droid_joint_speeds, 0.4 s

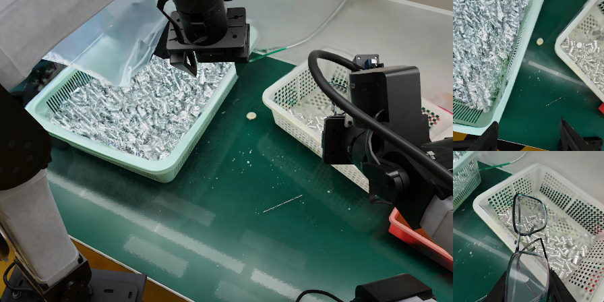R joints 20 48 36 -31 16 9, 266 -179 166, 76 0 -65, 6 -100 7, 40. L joints -34 101 109 -84 -2 -36, 306 32 241, 24 -10 -97, 3 -99 11, 62. Camera -105 -29 611, 57 6 -82, 10 -99 0

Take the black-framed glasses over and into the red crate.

[-0.91, 0.14, 0.16, -0.21, -0.77, -0.62, 0.61, 0.26, -0.31, -0.28, 0.10, -0.04, 0.34, 0.33]
